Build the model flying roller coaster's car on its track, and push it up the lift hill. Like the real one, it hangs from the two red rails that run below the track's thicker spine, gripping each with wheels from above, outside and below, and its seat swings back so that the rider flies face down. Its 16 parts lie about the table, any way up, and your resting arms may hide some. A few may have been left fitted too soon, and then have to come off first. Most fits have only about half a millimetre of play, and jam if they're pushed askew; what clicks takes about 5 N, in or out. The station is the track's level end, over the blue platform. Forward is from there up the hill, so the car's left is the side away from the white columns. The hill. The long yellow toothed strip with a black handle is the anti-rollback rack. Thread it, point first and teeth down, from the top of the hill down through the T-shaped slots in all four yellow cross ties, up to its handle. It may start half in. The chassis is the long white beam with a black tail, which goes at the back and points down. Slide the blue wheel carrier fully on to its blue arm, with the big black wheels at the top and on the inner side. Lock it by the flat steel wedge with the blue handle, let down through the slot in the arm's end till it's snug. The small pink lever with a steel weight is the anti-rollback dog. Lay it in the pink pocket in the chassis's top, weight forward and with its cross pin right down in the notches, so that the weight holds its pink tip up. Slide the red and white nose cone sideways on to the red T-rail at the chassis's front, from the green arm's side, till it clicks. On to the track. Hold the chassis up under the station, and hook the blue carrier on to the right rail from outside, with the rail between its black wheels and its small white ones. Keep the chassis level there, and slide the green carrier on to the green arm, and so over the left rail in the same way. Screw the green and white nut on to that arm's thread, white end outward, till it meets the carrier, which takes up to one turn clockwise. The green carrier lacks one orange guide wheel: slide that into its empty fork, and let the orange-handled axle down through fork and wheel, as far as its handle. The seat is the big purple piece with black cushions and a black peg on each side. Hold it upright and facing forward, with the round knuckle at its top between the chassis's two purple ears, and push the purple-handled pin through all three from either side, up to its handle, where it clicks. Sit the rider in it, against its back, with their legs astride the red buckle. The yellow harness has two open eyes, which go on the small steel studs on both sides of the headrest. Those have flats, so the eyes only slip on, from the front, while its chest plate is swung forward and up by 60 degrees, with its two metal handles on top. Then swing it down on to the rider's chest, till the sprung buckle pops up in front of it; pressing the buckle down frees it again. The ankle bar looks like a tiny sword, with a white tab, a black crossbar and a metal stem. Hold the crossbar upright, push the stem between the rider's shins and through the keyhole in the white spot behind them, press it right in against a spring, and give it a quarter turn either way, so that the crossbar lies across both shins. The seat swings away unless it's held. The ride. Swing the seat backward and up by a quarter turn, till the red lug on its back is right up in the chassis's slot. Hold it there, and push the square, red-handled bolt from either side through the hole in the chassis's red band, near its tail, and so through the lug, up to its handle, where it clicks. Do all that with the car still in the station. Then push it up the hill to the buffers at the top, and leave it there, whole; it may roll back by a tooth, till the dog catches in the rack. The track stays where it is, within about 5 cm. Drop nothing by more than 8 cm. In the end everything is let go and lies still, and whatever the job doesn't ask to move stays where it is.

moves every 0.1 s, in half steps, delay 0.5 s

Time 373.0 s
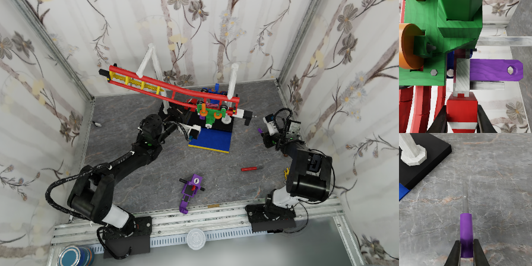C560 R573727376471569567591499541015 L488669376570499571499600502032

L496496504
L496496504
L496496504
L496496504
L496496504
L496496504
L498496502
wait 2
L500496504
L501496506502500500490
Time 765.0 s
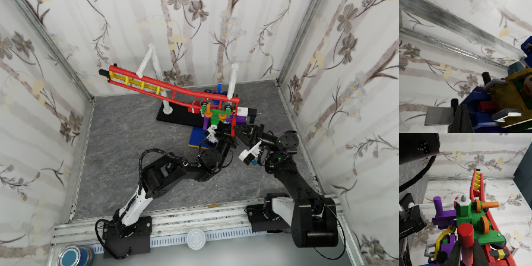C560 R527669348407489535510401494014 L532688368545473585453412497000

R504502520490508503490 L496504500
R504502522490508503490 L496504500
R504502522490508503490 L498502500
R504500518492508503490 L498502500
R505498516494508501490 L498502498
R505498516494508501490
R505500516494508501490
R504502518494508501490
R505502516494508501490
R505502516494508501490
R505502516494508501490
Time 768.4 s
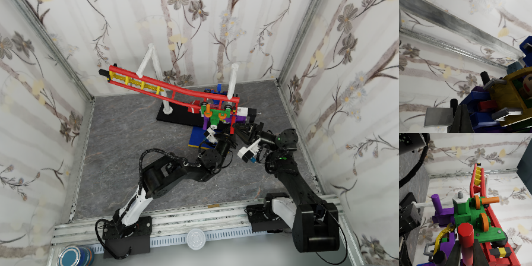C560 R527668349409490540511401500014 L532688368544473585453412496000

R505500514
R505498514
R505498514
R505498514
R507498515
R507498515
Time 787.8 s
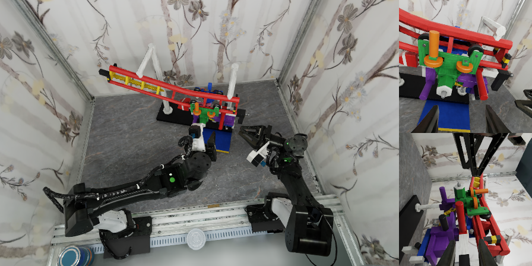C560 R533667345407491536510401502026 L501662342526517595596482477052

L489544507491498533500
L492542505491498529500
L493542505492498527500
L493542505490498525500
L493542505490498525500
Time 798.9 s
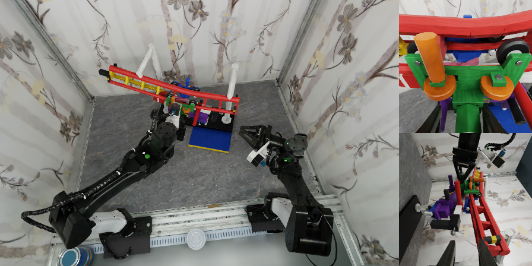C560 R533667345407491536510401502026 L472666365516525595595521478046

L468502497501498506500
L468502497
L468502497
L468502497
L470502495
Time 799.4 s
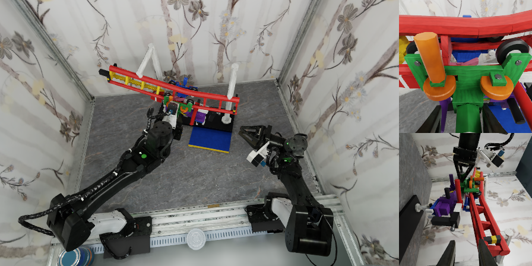C560 R533667345407491536510401502026 L470666365517525595595523477046

L470502495502496504500
L468500495
L470500495
L472502496
L478502494
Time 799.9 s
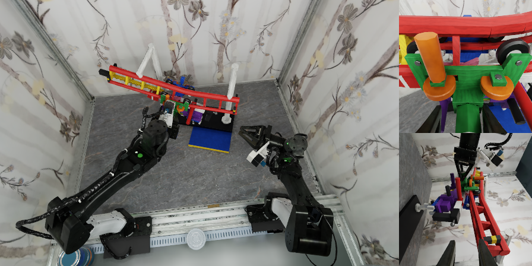C560 R533667345407491536510401502026 L467665366517525595594524477046

L483504492
L485504493
L483504492
L483504492
L483504492
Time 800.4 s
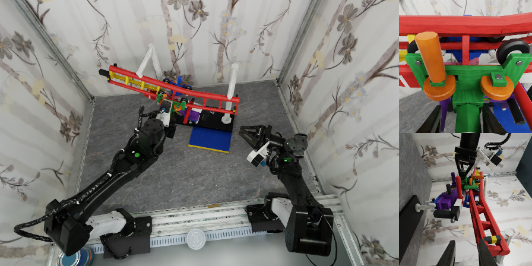C560 R533667345407491536510401502026 L464664367517525595594525477046

L483504492
L483504492
L484502495
L492500499
L494500501
L496500502
L496500502
L496500502
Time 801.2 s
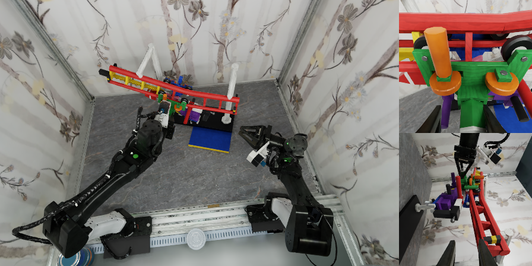C560 R533667345407491536510401502026 L463665366517525595594525477046

L496500502
L496500502
L496500502
L496500502
L496502502
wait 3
L492500501
L488498503
L484498505
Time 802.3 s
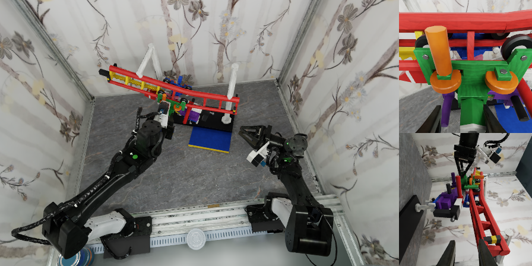C560 R533667345407491536510401502026 L463665366516525596594526478046

L484496505
L488496503
L492498501
L490498501498506500500
L488496501
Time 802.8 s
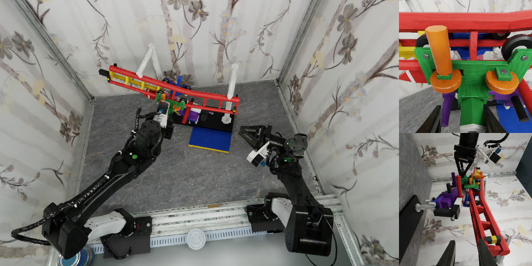C560 R533667345407491536510401502026 L461664366515524596594526479046

L490496501
L490496501
L490496501
L492498501
L490496501
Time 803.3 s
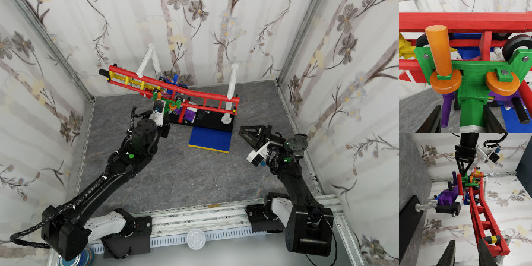C560 R533667345407491536510401502026 L458664367514524596594526480046

L490496501
L492496499
L490496501
L490496501
L490496501
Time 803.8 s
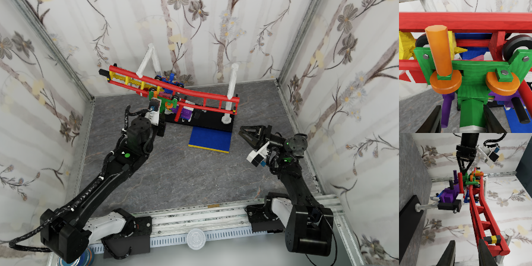C560 R533667345407491536510401502026 L454663368514524596594526480046

L490496501
L490496501
L492496499
L490496501
L490496501496504500500
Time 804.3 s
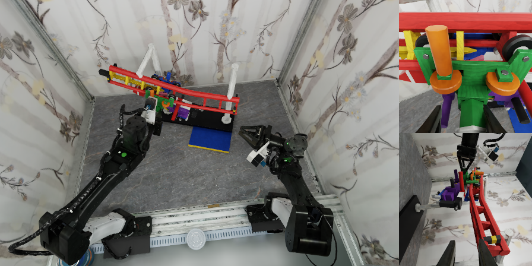C560 R533667345407491536510401502026 L451662369514524596594526480046

L492496499496504502500
L492496501496504502500
L490494501496506502500
L490494501496506500500
L488494501
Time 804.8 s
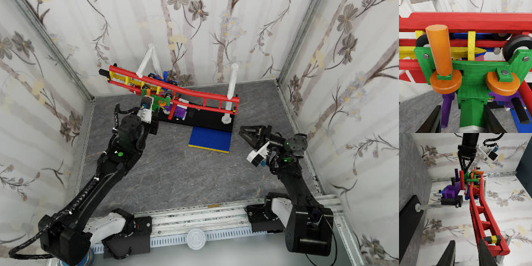C560 R533667345407491536510401502026 L448661369514523596595526480046

L490492501496504500500
L492492499496504502500
L492492501496504502500
L490490501496504502500
L490490501
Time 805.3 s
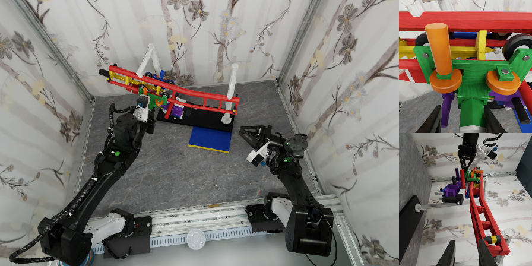C560 R533667345407491536510401502026 L445661370514523596595526480046

L488488501
L488488501
L490488501498506500500
L490488501
L490486501498506500500
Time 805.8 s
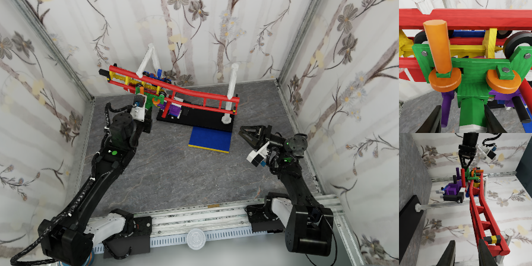C560 R533667345407491536510401502026 L442661371514524596594526480046

L492488501
L492486501
L490486501
L492486501
L490486501
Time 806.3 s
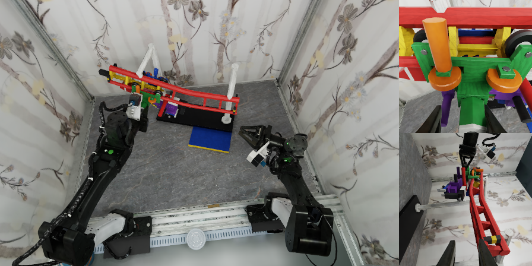C560 R533667345407491536510401502026 L438660371514524596594526480046

L490484503
L492484503
L490484503
L492484503
L494484503
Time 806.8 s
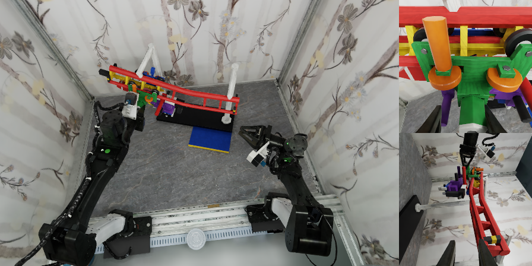C560 R533667345407491536510401502026 L435659372514524596594526480046

L492484503
L492484505
L493482505
L492482505
L493482507
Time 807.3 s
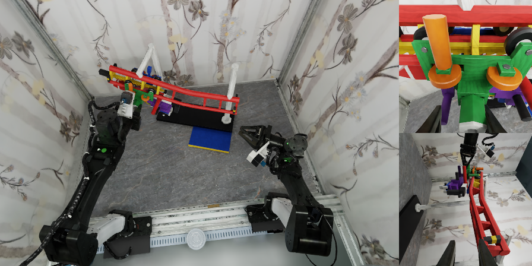C560 R533667345407491536510401502026 L432659372514524596594526480046

L493482507
L493482507
L493482509
L493482507
L497482508
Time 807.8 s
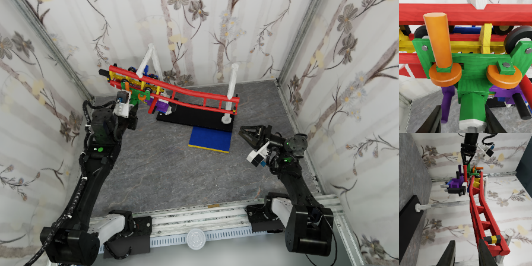C560 R533667345407491536510401502026 L429658373514525596594526480046

L503484506
L507486507
L508486505
L508486505
L508486505
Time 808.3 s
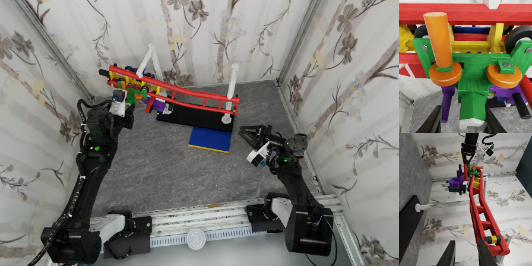C560 R533667345407491536510401502026 L426657373513525596594526480046

L508484505
L507486507
L508486505
L508486505
L508486505
L508486505
L508486505
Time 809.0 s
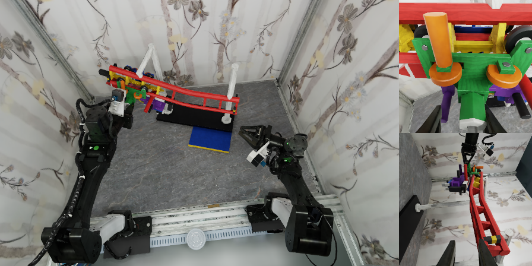C560 R533667345407491536510401502026 L426657373514526596594526479046

L508486505
L506488503
L506490503
L504490500
L502490500
L502490500
L502490500
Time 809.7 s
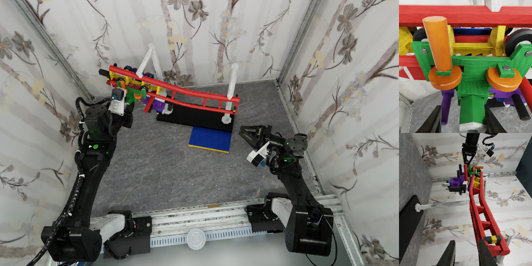C560 R533667345407491536510401502026 L426657374515526595594525478046

L502490500
L502490500
L502490500
L500492500
L500492500
L500494500
L500494500
L496494502
L492492503
L488492503
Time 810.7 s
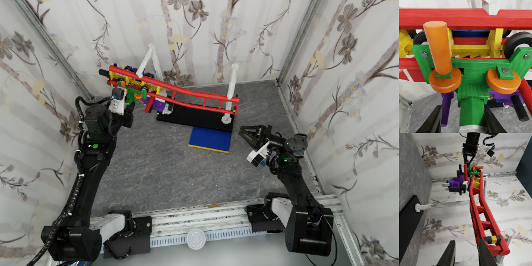C560 R533667345407491536510401502026 L427656374516526595594525477046

L484492503
L484492505
L484492505
L484492505
L484494503
L482496502
L482496504
L482494504
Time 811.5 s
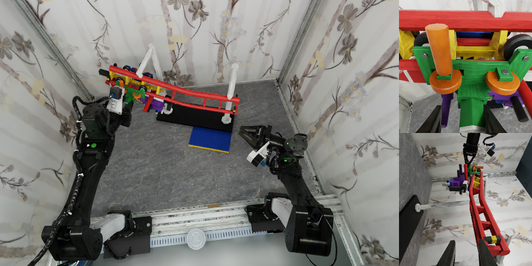C560 R533667345407491536510401502026 L425655374517525595594525477046

L482496504
L484496503
L484496503
L484496503
L484496503
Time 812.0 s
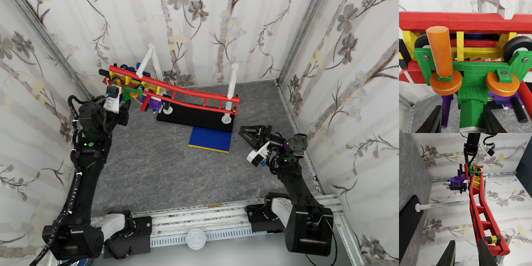C560 R533667345407491536510401502026 L422655375517525595594525477046

L482496502
L482496504
L478496504
L474494504
L469492505502494502500
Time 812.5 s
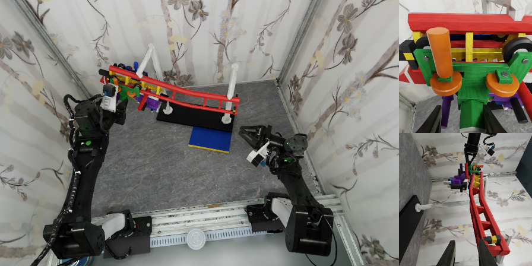C560 R533667345407491536510401502026 L420654375517525595594524477046

L465492505502492502500
L461492507502490504500
L459492506504488504500
L459492506504486504500
L459492506504484504500
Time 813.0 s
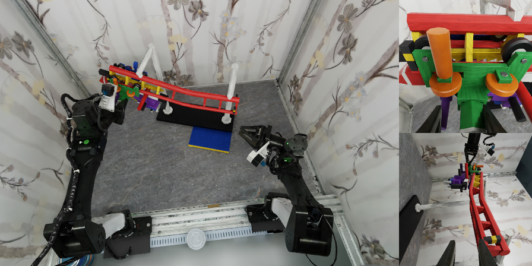C560 R533667345407491536510401502026 L420654376521526594593523473046

L459490506504484504500
L459490506504484504500
L459492506504484504500
L459492506506484505500
L459490506506484505500
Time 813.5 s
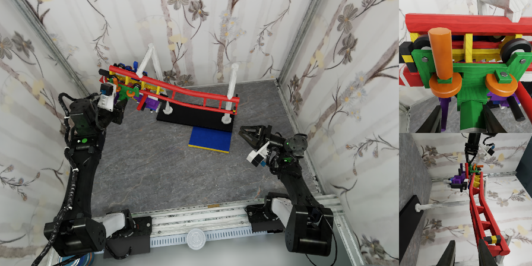C560 R533667345407491536510401502026 L420654376523526594593522470046

L459490506506484505500
L463492505505482507500
L470494503505482507500
L474496502505482507500
L478498500505482507500
L484500499505482507500
L488500497505484507500
L492504495506486505500
L499506494506488505500
L505508492504490504500
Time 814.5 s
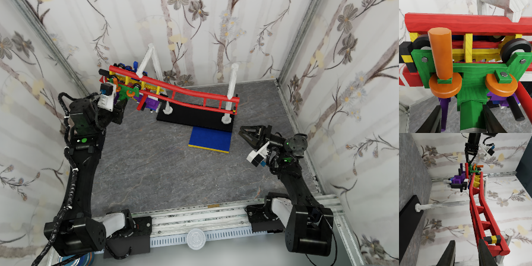C560 R533667345407491536510401502026 L420654376523527594593522471046

L509510491504492502500
L511512491502494502500
L513514489
L513516489
L513518489
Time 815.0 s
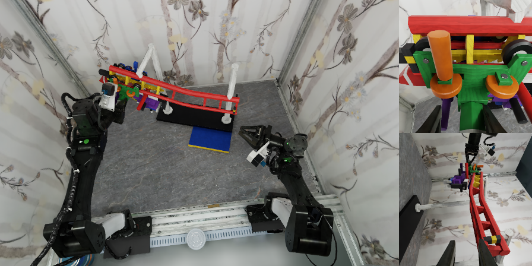C560 R533667345407491536510401502026 L420653376518526595594525476046

L515518489
L517522489
L515526491
L513532491
L511536493492500497500
